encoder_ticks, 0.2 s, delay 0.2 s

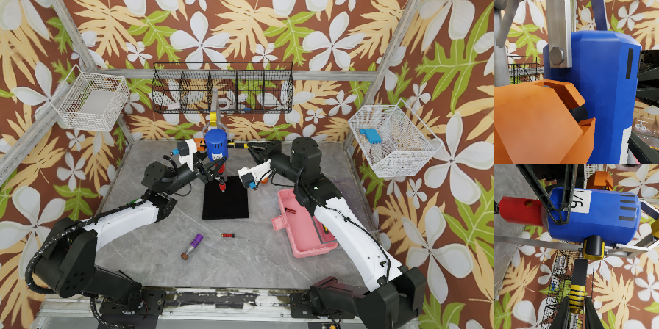R joints 25 71 68 -4 -24 -97, 346 -71 379, 65 75 -12, 3 13 99, 14. L joints -27 84 48 56 30 -9, 349 29 352, 50 -82 29, -85 -52 -1, 62. Camera -127 -66 871, 64 1 -77, 2 -100 0
2328,2850,2824,2003,1770,944,14,1736,3008,2598,2684,2387,1945,62

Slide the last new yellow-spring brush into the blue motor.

2324,2844,2832,2006,1765,953,12,1736,3008,2598,2684,2387,1945,50
